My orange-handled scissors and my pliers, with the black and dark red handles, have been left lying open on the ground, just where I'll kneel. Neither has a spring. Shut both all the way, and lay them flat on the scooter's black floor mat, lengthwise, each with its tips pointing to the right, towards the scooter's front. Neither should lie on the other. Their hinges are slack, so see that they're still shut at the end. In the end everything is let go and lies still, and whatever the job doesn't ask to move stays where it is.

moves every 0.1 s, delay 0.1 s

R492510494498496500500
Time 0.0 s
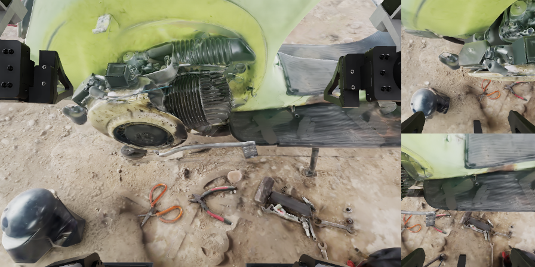C559 R563565308499589546600501500092 L436562307499587549600501500092

R484521489495493500500
R476529484494489499500
R473527482495487498500
R474525482497486498500
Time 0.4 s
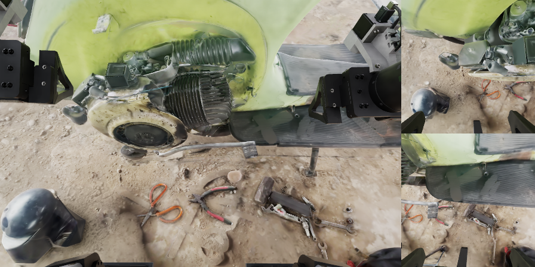C559 R558574305495593538600503507092 L436562307499587549600501500092

R483515488500490498500
R484518488500490498500
R482521489500489498500
R477528485498487497500
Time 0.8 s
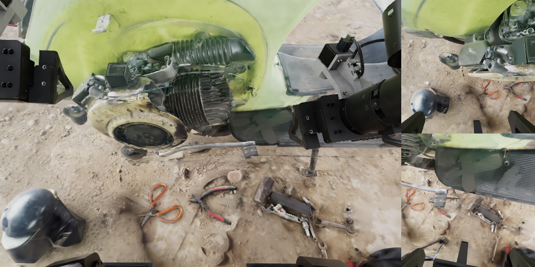C559 R551582300491594532598503518092 L436562307499587549600501500092

R484518489499490498500
R485518491500490497500
R484521490501490497500
R479529486499487497500
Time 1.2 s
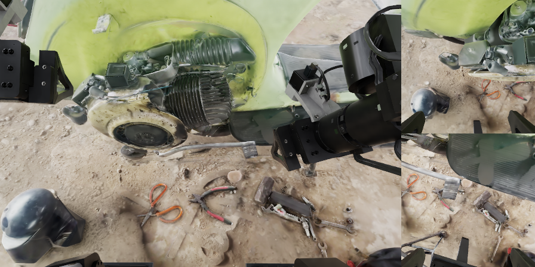C559 R545591295488596527595503530092 L436562307499587549600501500092

R485521489500490498500
R487520493501491498500
R484523493502490498500
R480530489501487497500
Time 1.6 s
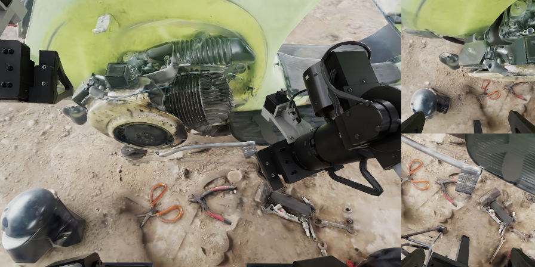C559 R539600291487597521591504541092 L436562307499587549600501500092

R485521492501490498500
R486521495502491498500
R484523496503490498500
R480532491501487498500
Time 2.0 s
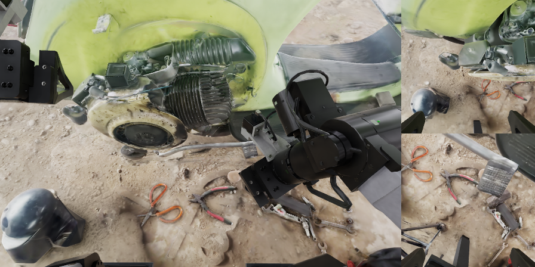C559 R533609287486597517585503552092 L436562307499587549600501500092

R486523494502491499500
R486523498503491499500
R483526499503490499500
R479534495501487498500
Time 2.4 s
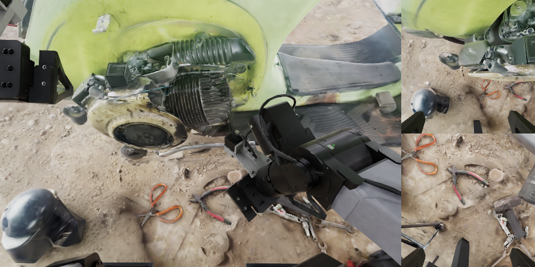C559 R527618284484598515578503562092 L436562307499587549600501500092

R485527497501490498500
R485527500502490499500
R483528502503489499500
R479536499501486499500
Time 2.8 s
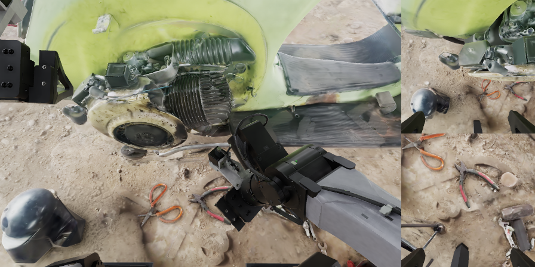C559 R522628281484598512571503571092 L436562307499587549600501500092

R484528500501489499500
R483527503503489500500
R480529504504487501500
R478537501502484500500
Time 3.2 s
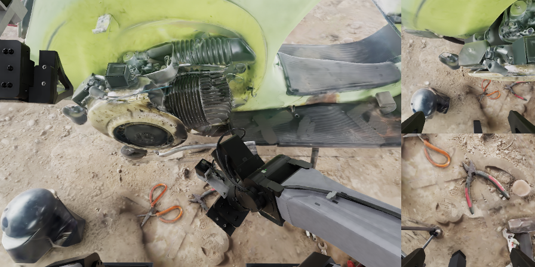C559 R516638280484598509562503579092 L436562307499587549600501500092

R484528501502488500500
R482527505503488501500
R479529507504486502500
R477538504502484501500
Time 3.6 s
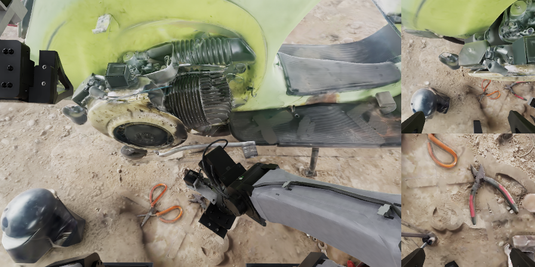C559 R511648280484598507551502586092 L436562307499587549600501500092

R483529502501487501500
R481527505502487502500
R478528508502486503500
R476534507501484502500
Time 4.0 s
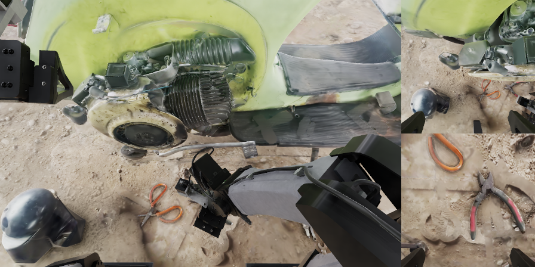C559 R507659281485599505540501592092 L436562307499587549600501500092

R477526509501486503500
R474518514503487506500
R474514514503489506500
R478516511501490505500
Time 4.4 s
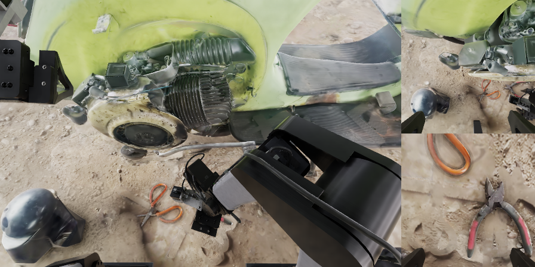C559 R504669282485599504529501596092 L436562307499587549600501500092

R481515507500491504500
R484512505500492503500
R486509504499493503500
R487508503499493503500
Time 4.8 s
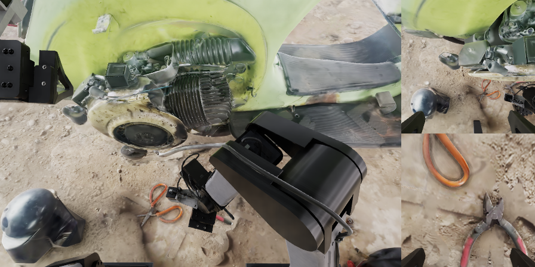C559 R500673285483599504522500597092 L436562307499587549600501500092

R488508503499494502500
R489509502498494502500
R489509502498494502500
R490506500498495502500
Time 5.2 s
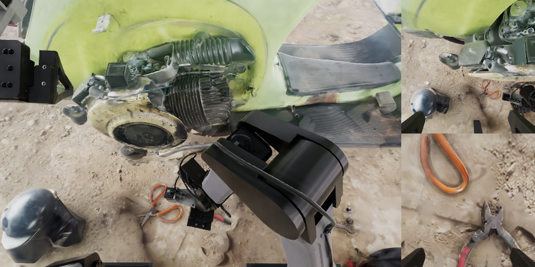C559 R499676286483598504518500598092 L436562307499587549600501500092

R492504499498496502500
R494502498498497501500
R494502498498498501500
R494502498498498501500
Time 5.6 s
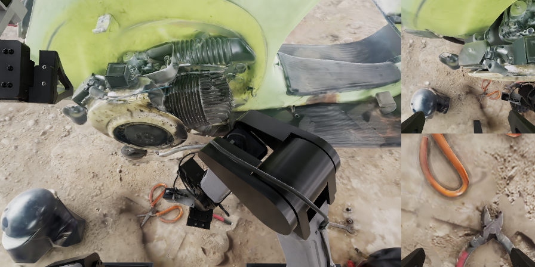C559 R498677287482598504516499599092 L436562307499587549600501500092

R494502497498498501500
R496502497
R498501497
R500501497
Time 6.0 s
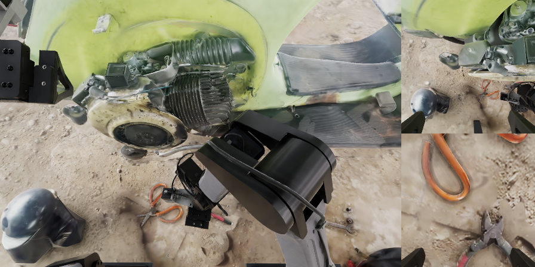C559 R496677287481598503515500599092 L436562307499587549600501500092

hold
hold
hold
R500504500
R500507501
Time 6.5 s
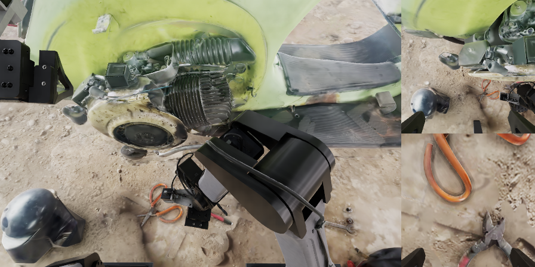C559 R496677286480598502514501599092 L436562307499587549600501500092

R499510502
R499511503
R497510505
R496509507
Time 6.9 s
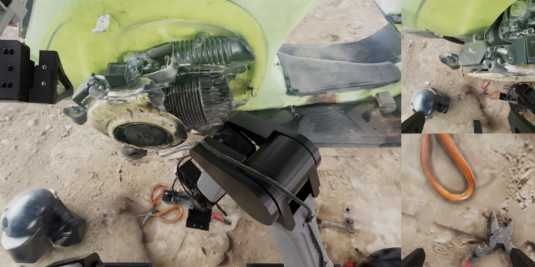C559 R497681285483598500514503599092 L436562307499587549600501500092

R496509507
R497509508
R499509509
R500509510
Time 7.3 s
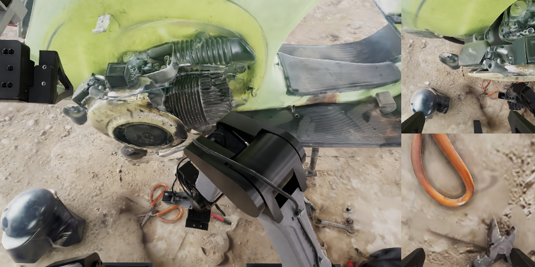C559 R496684286482598500514503599092 L436562307499587549600501500092

R502507511
R504506512501501501500
R508505513501501500500
R510505515
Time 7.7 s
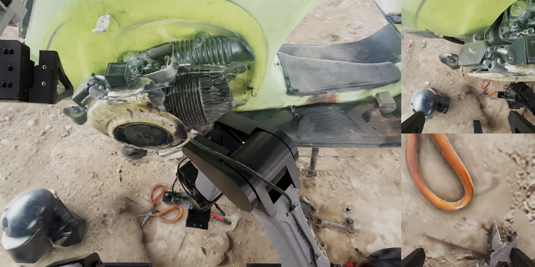C559 R496686286481598499512504599092 L436562307499587549600501500092

R500500500500500500500
R500500500500500500500
hold
R502500502
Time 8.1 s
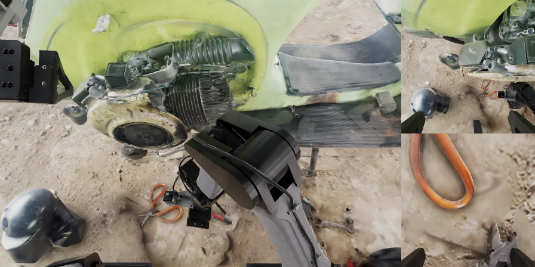C559 R496686286480598497511505599092 L436562307499587549600501500092

R500497504503503499500
R499494507505505499500
R499494510505505499500
R500494512504505499500
R500495514504504500500
R500497516504504500500
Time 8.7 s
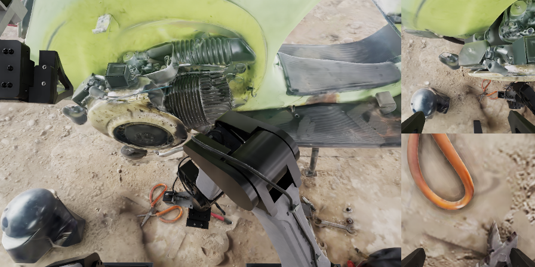C559 R496686286481598498511504599092 L436562307499587549600501500092

R500500516504504500500
R501504515504504500500
R505505516504504499500
R510506514503504498500
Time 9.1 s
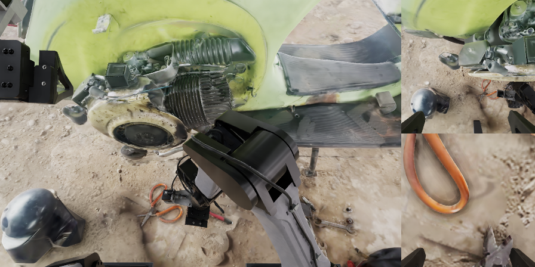C559 R495686288480598499512503599092 L436562307499587549600501500092

R514504513502503497500
R515502514503502497500
R513501512503502497500
R514502511502501496500
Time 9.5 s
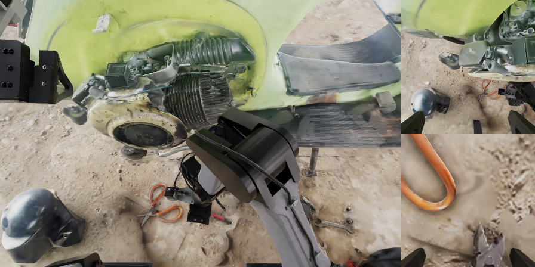C559 R497687290481598499514503599092 L436562307499587549600501500092

R516502510502501495500
R518502511502501494500
R520502508501502493500
R518502505501502493500
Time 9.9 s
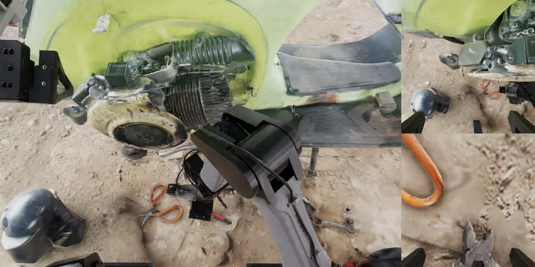C559 R498687293481598501513502599092 L436562307499587549600501500092

R519503503500502492500
R520503502500501491500
R521503502499502491500
R522503501499502491500
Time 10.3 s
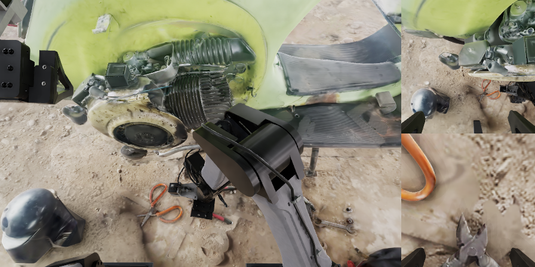C559 R500687294483599501513501599092 L436562307499587549600501500092

R520503500499502492500
R517503499499502493500
R515503499499501493500
R514502500500502494500
